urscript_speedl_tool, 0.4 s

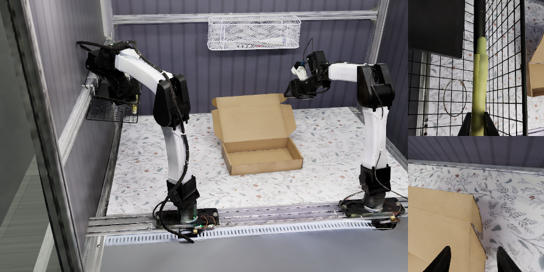R 357 696 1529, -48 66 58, 87 29 39, 51. L -244 599 1255, 20 83 52, 95 -29 10, 13. Camera 889, 0 50 87, 100 0 0

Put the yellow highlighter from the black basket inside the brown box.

speedl(in_tool([0.000, 0.000, 0.000, 0.00, 0.00, 0.00]), a=5) # right
rq_move(119) # right
speedl(in_tool([0.004, 0.002, -0.008, 0.01, 0.03, 0.01]), a=5) # left
rq_move(255) # left
